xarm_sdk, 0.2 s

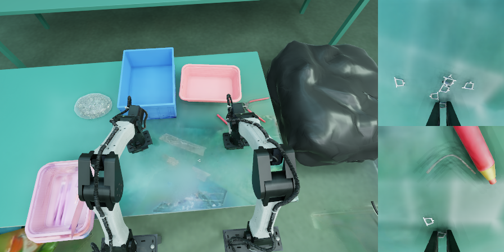R 367 -210 13, -1 0 -100, 3 -100 0, 10. L 386 190 13, -1 0 -100, 34 -94 0, 8. Camera 47 -16 899, 44 -1 -90, -6 -100 -2
right.set_servo_cartesian([367.4, -210.1, 13.2, 180.0, 0.5, 2.0])
right.set_gripper_position(93)
left.set_servo_cartesian([386.1, 190.1, 13.1, 180.0, 0.4, 19.8])
left.set_gripper_position(73)

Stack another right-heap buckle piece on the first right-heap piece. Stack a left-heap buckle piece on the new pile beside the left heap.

right.set_servo_cartesian([371.8, -210.3, 30.7, 179.8, -2.4, 2.0])
right.set_gripper_position(64)
left.set_servo_cartesian([390.2, 189.2, 32.0, 178.6, -1.4, 19.8])
left.set_gripper_position(39)
